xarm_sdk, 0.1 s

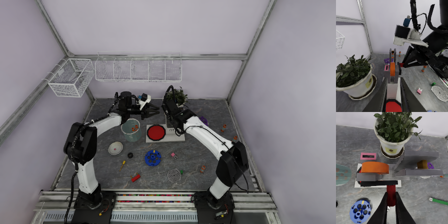R 367 -111 215, 62 -2 -79, 5 -100 6, 16. L 413 -4 253, 5 -99 -11, -100 -5 1, 24. Camera -132 -64 886, 64 0 -77, 0 -100 0
right.set_servo_cartesian([367.0, -110.6, 214.9, 175.5, -38.0, 5.6])
right.set_gripper_position(153)
left.set_servo_cartesian([413.1, -3.8, 253.1, 176.3, -83.7, -83.4])
left.set_gripper_position(222)

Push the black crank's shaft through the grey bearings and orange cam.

right.set_servo_cartesian([362.6, -107.9, 205.5, 179.2, -39.8, 4.3])
right.set_gripper_position(110)
left.set_servo_cartesian([414.0, -3.6, 251.1, 175.0, -83.6, -82.0])
left.set_gripper_position(220)
